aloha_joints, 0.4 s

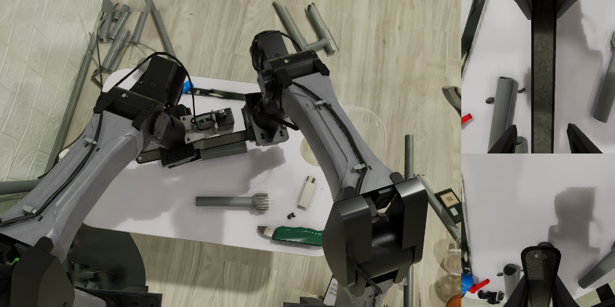R joints 21 123 104 -69 -13 94, 377 -41 75, -8 22 -97, -96 -29 1, 24. L joints -17 103 76 -52 17 54, 341 81 88, 9 -32 -94, -95 -30 2, 55. Camera 153 -6 759, 25 1 -97, 7 -100 0
[-0.295, 1.796, 1.331, -0.907, 0.299, 0.935, 0.60, 0.369, 2.154, 1.812, -1.209, -0.227, 1.639, 0.26]

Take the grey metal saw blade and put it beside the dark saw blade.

[-0.265, 1.754, 1.390, -1.016, 0.305, 0.968, 0.61, 0.369, 2.154, 1.812, -1.209, -0.227, 1.639, 0.00]
